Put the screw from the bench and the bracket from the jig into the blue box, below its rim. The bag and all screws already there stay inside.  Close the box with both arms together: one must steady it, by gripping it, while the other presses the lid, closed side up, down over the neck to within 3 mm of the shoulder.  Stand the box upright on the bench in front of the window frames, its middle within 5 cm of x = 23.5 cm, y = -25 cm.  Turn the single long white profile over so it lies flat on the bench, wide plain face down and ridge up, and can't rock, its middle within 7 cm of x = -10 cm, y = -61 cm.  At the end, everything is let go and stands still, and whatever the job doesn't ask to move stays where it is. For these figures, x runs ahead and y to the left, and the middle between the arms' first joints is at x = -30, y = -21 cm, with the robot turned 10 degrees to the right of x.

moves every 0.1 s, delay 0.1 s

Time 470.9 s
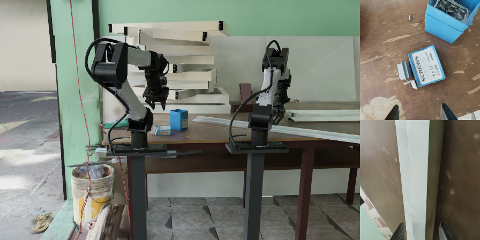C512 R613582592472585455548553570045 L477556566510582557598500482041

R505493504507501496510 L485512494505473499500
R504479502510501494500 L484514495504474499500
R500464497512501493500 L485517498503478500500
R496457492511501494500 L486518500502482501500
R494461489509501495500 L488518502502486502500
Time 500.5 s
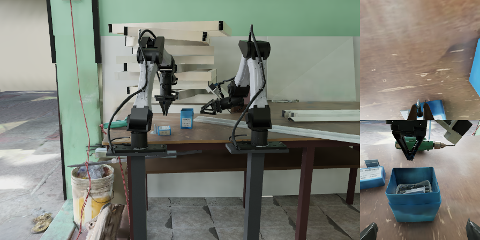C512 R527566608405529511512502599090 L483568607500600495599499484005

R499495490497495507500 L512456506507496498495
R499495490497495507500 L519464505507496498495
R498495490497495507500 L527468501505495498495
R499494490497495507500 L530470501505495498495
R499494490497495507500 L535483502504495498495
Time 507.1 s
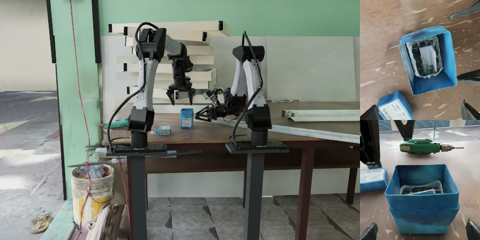C512 R520573606403521508509504600090 L502558599517598512593489464091

R496503501 L482498483510528491500
R497503501 L483498482510528490500
R497503501 L484499483511529490500
R497503501 L485499483512529489500
R497502501 L486499483512529489500
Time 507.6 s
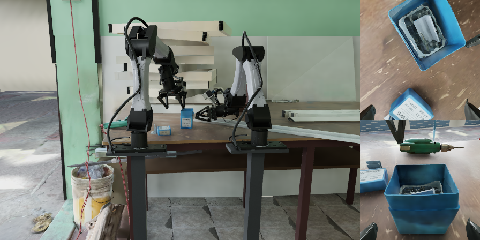C512 R520573606403521508509504600090 L495560592531594515578485439091

R497502501 L486498484512529489500
R497502501 L487498484513529489500
R497502501 L488498485514530489500
R497502500 L489498484515530488500
R498501500 L489498485515530488500
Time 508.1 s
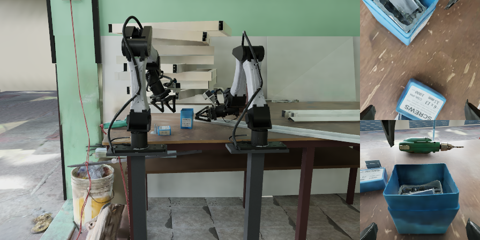C512 R520573606403522508509504599090 L487563584546588513554484418091

R498501500 L489498483515530488500
R498501500 L489498483515530487500
R498501500 L491501485515528488500
R498501500 L493506489515526488500
R498501500 L499511493511520491500
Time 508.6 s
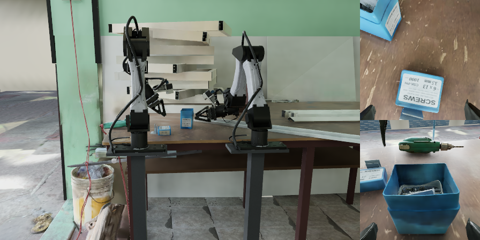C512 R520573606403522508509504599090 L480564578560580508525491404091

L503512497508513494500
L505510500505508495500
L504508502503504496500
L504508501502503496500
L503505500501502497500
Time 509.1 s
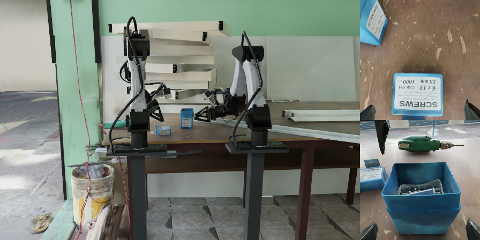C512 R520574606403523509510504599090 L481569576564576504511496401091

L503505500501502497500
L503506502501501497500
L504507501500501497500
L504505500500501497500
L504502499500501497500
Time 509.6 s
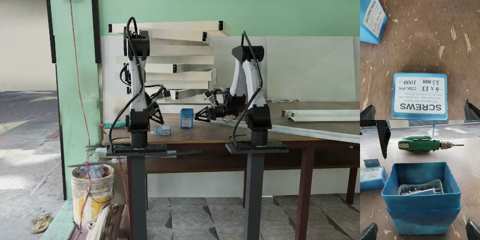C512 R520574606403523509510504599090 L481572577565576505511497401091

L504500499500501497500
L504499500500501497500
L504499500500501497500
L504499500500501497500
L504499500500501497500
L504499500
L503499500
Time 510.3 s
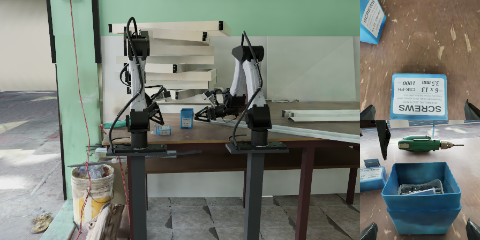C512 R520574606403523509510504599090 L481573576565576505511497401091

L502499500
hold
hold
hold
R497501501502499500500 L502502501
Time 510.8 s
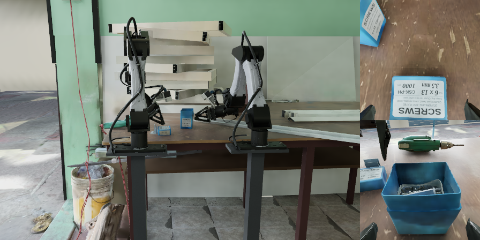C512 R520574606403523509510504599090 L481572576567574505510497401091

R494502502503498499500 L503503503501502500500
R487507503503498499500 L505511501499501500500
R481512506503499499500 L506517499
R482514507 L507522495497499500500
R486517507497502499500 L507523492495498499500
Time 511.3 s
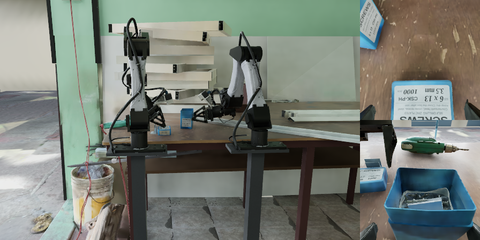C512 R514575605403523506506499600090 L484577577567574504507499400091

R492513509497503499500 L505520494495497499500
R494510508497502499500 L504515495496497499500
R497508507 L502509497497498500500
R498506508 L502506498497498500500
R498505508 L501504499498498500500
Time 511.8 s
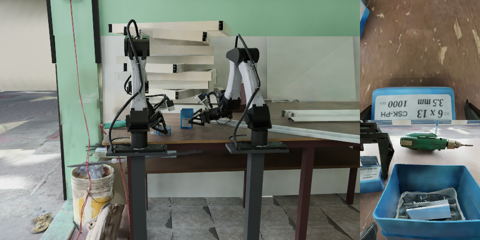C512 R512577605403524507507500600090 L485583576567574502507497400091

R498505507 L500503498498498500500
R499505507499501500460 L500502498498498500460
R499505507499501500460 L500501499498498500460
R499505505498500501469 L500501499498498500470
R499505504498500501469 L500501499498498500470
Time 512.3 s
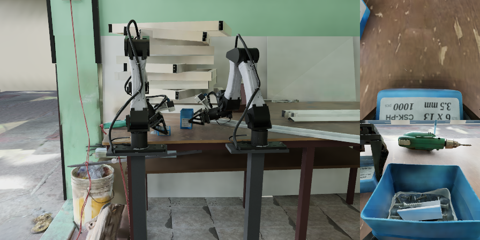C512 R512577606403525508508500600075 L485584575567574502507496400075

R499505504498500501469 L500501499498498500470
R499505504 L502495500498498500490
R499505504 L503488500
R499505504 L506474502
R499505504 L508460506
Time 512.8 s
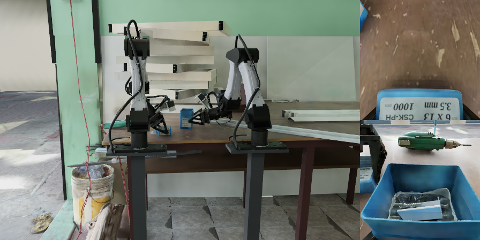C512 R512577606403524508508500600075 L486583574568574500508492401075

R499505504 L507458514506499501490
R500505503 L506455517508501500490
R501505502 L505454519507503499490
R501505502 L506450521509504498490
R501505502 L507448524511506497490
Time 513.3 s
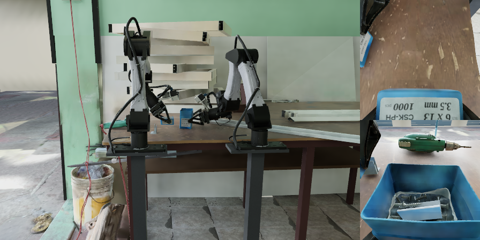C512 R512577606403523507507500600075 L490568575568573497506490401075

R501505502 L508447525512508497490
R501505502 L508450525512509497490
R501505501 L512462532512509496490
R501505501 L515473537510510496490
R501504500 L516480536508509497490
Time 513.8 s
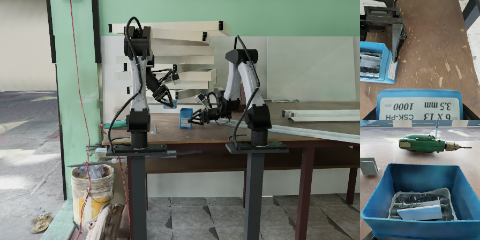C512 R511577607403522506506500600075 L494553585571571496496498400075

R501504500 L516488533508508497490
R501504500 L515494530507506497490
R501504500 L514497526506505498490
R501504500 L510496520506503498490
R501504500 L507497516506502499490
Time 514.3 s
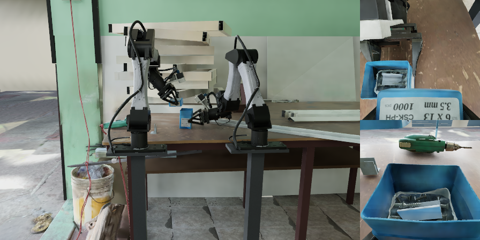C512 R511577607403522506506500600075 L500554594572569492489501401075

R501504500 L506499514505501499490
R501504500 L506501513504501499490
R501504500 L506501511503501499490
R501504500 L505500510503500500490
R501504500 L504499509
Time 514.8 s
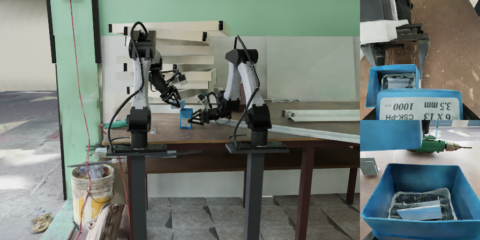C512 R511577607403522506506500600075 L501556596573568493487504401075

R501504500 L503500508
R501504500 L503503507
R501504500 L503503506
R501504500 L502502504
R501504500 L500501502
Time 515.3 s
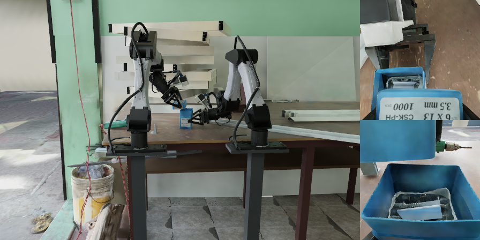C512 R511577607403522506506500600075 L503557598573568494487506401075

R501504500 L500500502
R501504500 L500500502
R501504500 L499500502
R501504500 L499500502
R501504500 L500500502
R501504500 L500500502
R501504500 L500500502
R501504500 L499500502
R501504500 L499500502
R500504500 L499500502
R500504499 L499500502
R500503499 L501502503501500500490
R501502498498500501490 L502503504501500499490
R501502498 L506509504502500498490
R501503498 L509513504502501496490
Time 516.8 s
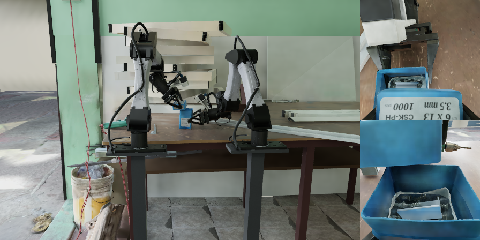C512 R511577607403522506506500600075 L503558600573568496487508401075

R500503497 L511514502501501496490
R500503497 L512513502501501496490
R501502497 L513507504501501497490
R501502497 L512506504500501499490
R501503497 L511506506500501500490
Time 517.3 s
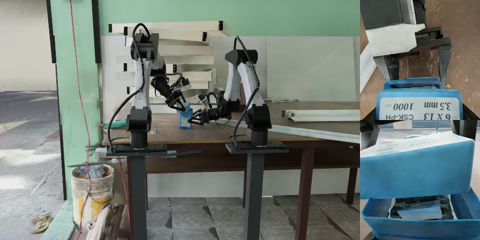C512 R511577607402521506506500600075 L508561603577564499486515402075

R500503497 L510506509502501501490
R501502497 L510505512503501502490
R501502497 L511505515504501502490
R501502497 L512506515503501503490
R500502497 L512507512503500504490
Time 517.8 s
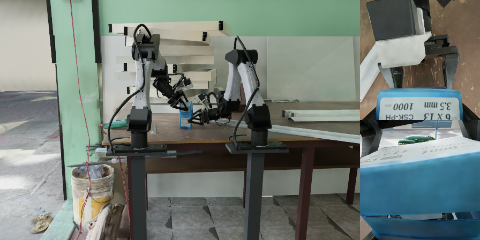C512 R512577607403521507507500600075 L511561605579562499488514402075

R499502495 L510509509501498506490
R498502494 L509508507499497506490
R498502493 L508506505498496505490
R498502493 L508504504497495504490
R498502493 L507504503496495504490
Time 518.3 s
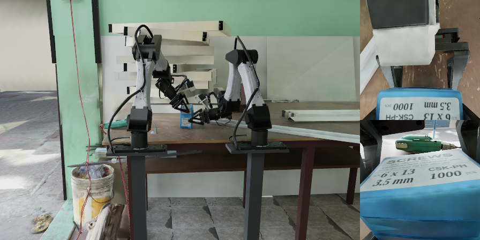C512 R512577608403521508508500600075 L512564606574567501492510401075

R498502493 L506506502495494505490
R498502493 L503509501494496507490
R498502493 L500513501492497508490
R498502493 L497516500491498509490
R498502493 L495518499491499508490
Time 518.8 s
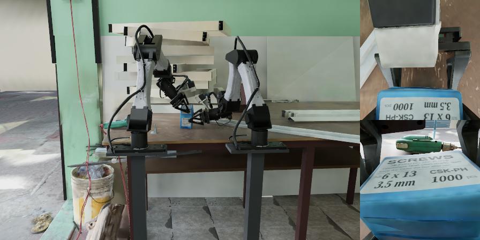C512 R512577608403521508508500600075 L512564607572570499493506400075

R498502494 L494519499493499508490
R498502494 L493519499494500509490
R498502494 L492516498495501508490
R498501494 L490517498495501509490
R498502494 L489517498496502509490
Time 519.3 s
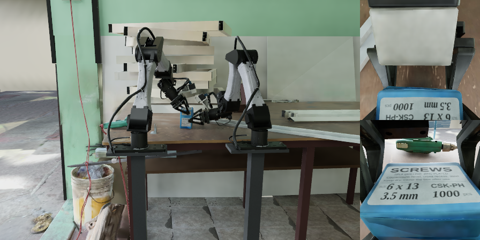C512 R512577608403521508508500600075 L512567607570572494492499400075

R498501494 L489518497497502509490
R499501494 L489517498498502508490
R499501494 L489516498498502508490
R499501494 L490516498498502508490
R499502494 L490516498499502508490
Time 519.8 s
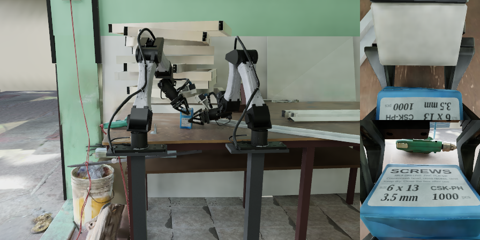C512 R512577608403521508508500600075 L512567607569572492492497400075

R499501494 L490516498499502508490
R499501494 L490515498499502508490
R499502494 L490515498499502508490
R499501494 L490515498499502508490
R499501494 L490515498499501507490
R499501494 L490515498499501507490
R499501494 L490515498499501507490
R499501494 L490515498499501507490
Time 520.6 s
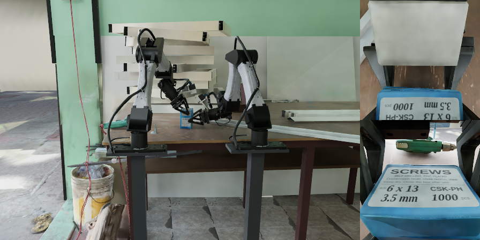C512 R512577608403521508508500600075 L512568607569572492492497400075

R499501494 L491515498499501507490
R499501494 L490515498499501507490
R499501494 L492512498499501506514
R499501494 L494509498499501504513
R499501494 L497504499499500502511
R499501494 L503491501501499497500
R499501494 L500483502502499497500
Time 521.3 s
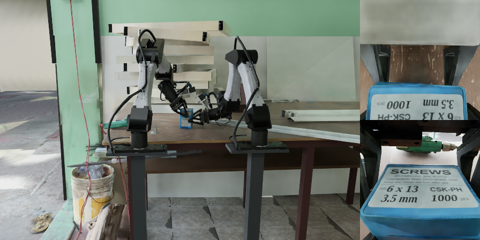C512 R512577608403521508508500600075 L510571606566575490492494401087

R499501494 L497479502502500497500
R499501494 L489466503502500497500
R499501494 L483454506504500496500
R501501498 L485456510506500495500
R502501500 L480456509509496495500
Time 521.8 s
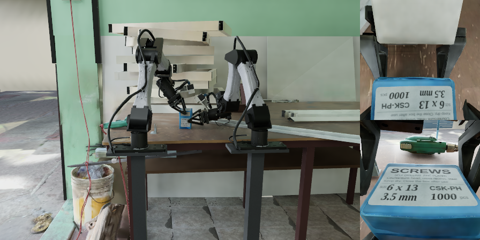C512 R511577606402521505506501600075 L507566604565575486492488401088

R502501500 L475453506510494496500
R502501500 L477455504509494496500
R502497500 L474458499509490497500
R503493500 L470462494509485497500
R502492500 L473468491507486497500
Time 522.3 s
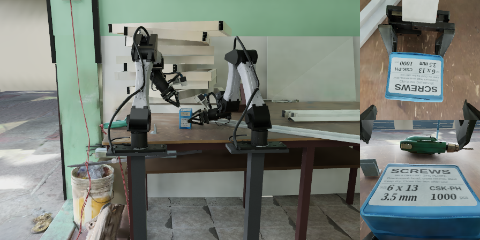C512 R511577606402521505506501600075 L498557604566575493500491400088

R502481501501501502490 L470470489505483498500
R501470501501501503490 L468475487503481498500
R501467501501500504490 L471478488502482498500
R498459506503502505490 L472477489503483498500
R496452508506503506490 L473479489503483498500
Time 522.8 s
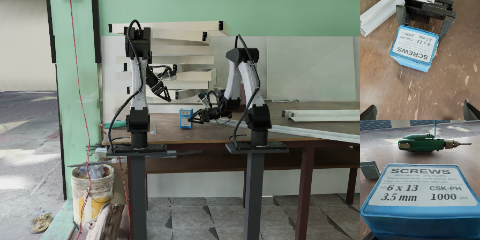C512 R512576606403524508510507599075 L486550599566574509520493402088

R493451515508509506490 L470479487503482499500
R491450522510513506490 L469477487504481499500
R487452526511517506490 L469478486504481499500
R485453529512519506490 L469479486503481500500
R485453532512521505490 L470481486502482500500
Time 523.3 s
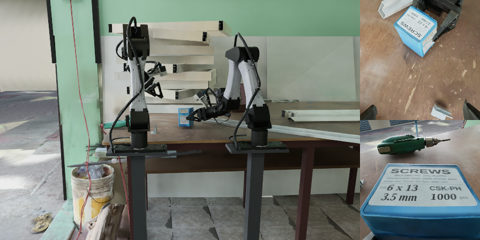C512 R511575610407527526530512595075 L474545594563574524541494409088

R486454534512523505490 L471483485502483500500
R488454536513524505490 L475485486502485500500
R489454538513526504490 L478486487501486500500
R490455540512527504490 L483488489501489500500
R490454543512528504490 L486490490501491500500
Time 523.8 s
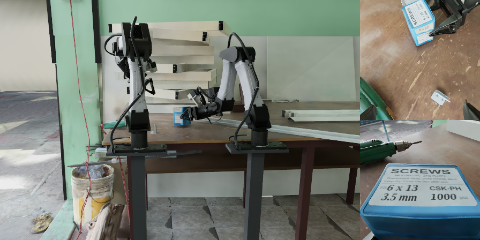C512 R506575617419530551555509583075 L464541591557573536558495418088

R492454546512530505490 L491492492502494500500
R493455547512531505490 L495493494502495501500
R492455547513531505490 L497493495502496501500
R491455546512530505490 L498493494502497500500
R492455545512530506490 L498493495502497500500
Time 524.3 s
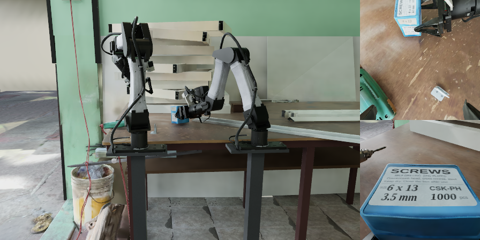C512 R503576626443534575580503560075 L462540589556574538561495421088

R492455544512530506490 L498493495502497500500
R493455542512530506490 L498493495502497501500
R493455540512530506490 L498493495502497501500
R494460535511527506490 L498493495502498500500
R495464531511523506490 L498493495502498500500
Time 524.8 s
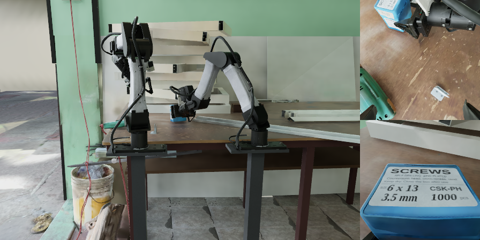C512 R499576638476533591597498526075 L462540589556574539562495422088

R497472525511518506490 L498493496503498501500
R498478521510513506490 L498493496503498501500
R498478516509508505490 L498493496502498500500
R496482513507504504490 L498493495502498500500
R496485512506502503490 L498493496503498501500
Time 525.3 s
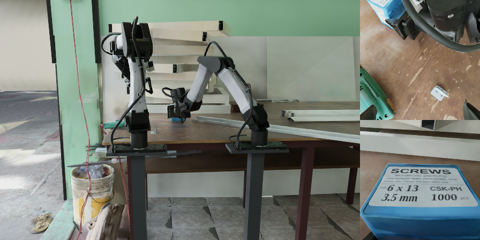C512 R499576641490528595599500511075 L462540589556574538562494422088

R496487511506501502490 L498493497503498501500
R496490511505500501490 L498493496502498500500
R495493510504499501490 L498493495502498500500
R495495510504499501490 L498493496503498501500
R496498509503499501490 L498493497503498501500
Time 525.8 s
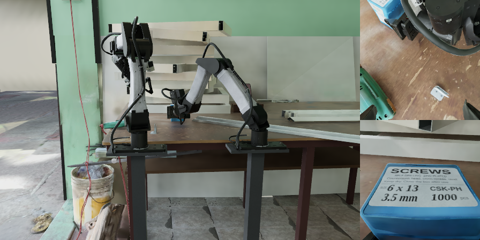C512 R499577642492526596600500509075 L462540589556574538562494422088

R496498509503498501490 L498493496502498500500
R495497509502498501490 L498493496502498500500
R495497508 L498493496503498501500
R495497508 L498493497503498501500
R495497508 L498493496503498500500
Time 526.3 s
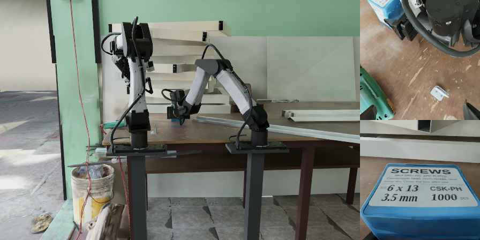C512 R499577642493524597600500508075 L462540589556574538562494422088

R495497508 L498493496502498500500
R495496508 L498493496502498500500
R495496508 L498493496503498501500
R496497507501497501490 L498493497503498501500
R496496507501497501490 L498493496502498500500
R496497507501497501490 L498493496502498500500
R497497507 L498493496503498501500
R497496507 L498493497503498501500
R497496507 L498493496502498500500
R497496507 L498493496502498500500
R497496507 L498493496503498501500
R497496507 L498493497503498501500
R497497506 L498493496503498500500
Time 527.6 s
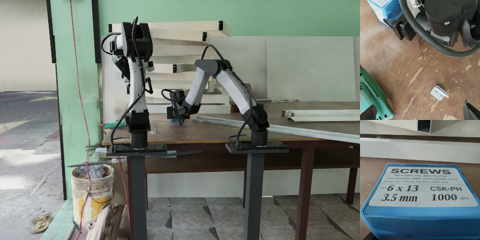C512 R498577643493523597600500507075 L462540589556574538562494422088

R497497504 L498493496502498500500
R497497503 L498493496502498500500
R497497503 L498493496503498501500
R497497503 L498493497503498501500
R497497503 L498493496502498500500
R497496503 L498493496502498500500
R497497502 L498493496503498501500
R497497502 L498493497503498501500
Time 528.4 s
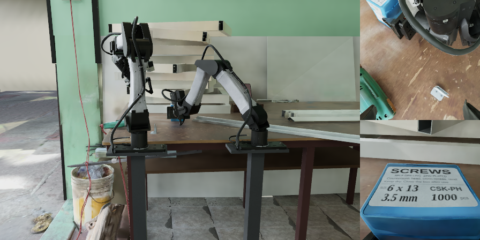C512 R498577644492523597600500508075 L462540589556574538562494422088

R497497501 L498493496502498500500
R497497501 L498493496502498500500
R497497501 L498493496503498501500
R497497501 L498493497503498501500
R497497501 L498493496503498500500
R497497500 L498493496502498500500
R497497500 L498493496502498500500
R498497500 L498493496503498501500
R497497500 L498493497503498501500
R498497500 L498493496503498500500
R497499500 L498493496502498500500
R497501500 L498493496502498500500
R498503500502499500490 L498493496503498501500
R498504499 L498493497503498501500
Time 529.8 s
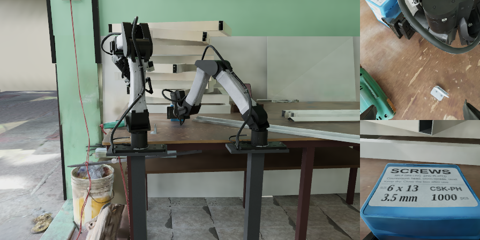C512 R498577644491523597600500509075 L462540589556574538562494422088

R498504498 L498493496502498500500
R498504498 L498493496502498500500
R498504498500499500516 L498493496503498501500
R499504498500499501516 L498493497503498501500
R499504497500499500514 L498493496503498500500
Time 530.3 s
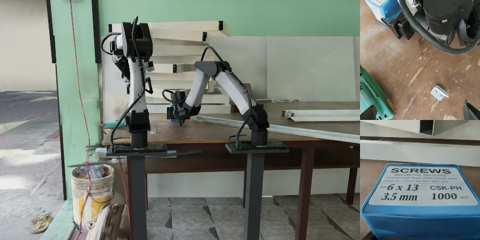C512 R498580645489523597599499511089 L462540589556574538562494422088

R499493498 L498493496502498500500
R500487498503501502500 L498493496502498500500
R500487498503502502500 L498493496503498501500
R501487498502502502500 L498493497503498501500
R501488498502502502500 L498493496503498500500
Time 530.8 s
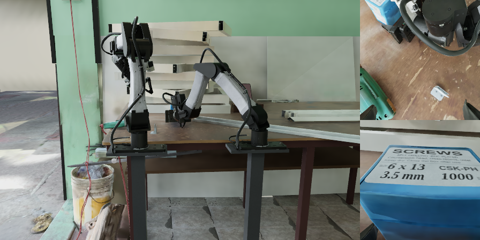C512 R497582644488524596599499513090 L462540589556574538562494422088

R501485493502502502500 L498493496502498500500
R502482488502502502500 L498493496502498500500
R503476475502502502500 L498493496503498501500
R504465464503503502500 L498493497503498501500
R502462468505503502500 L498493496503498500500
R500448465506503504500 L498493496502498500500
R504438462506504504500 L498493496502498500500
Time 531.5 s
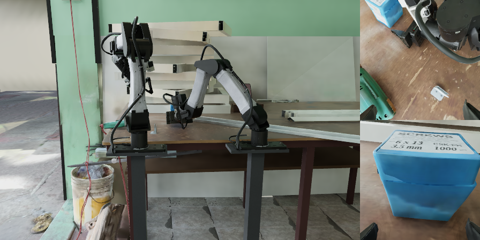C512 R499581634487527595599497514090 L462540589556574538562494422088

R506432464506505505500 L498493496503498501500
R504432471507505506500 L498493497503498501500
R506451482506506506500 L498493496502498500500
R507467489505506505500 L498493496502498500500
R507477492504505503500 L498493496503498501500
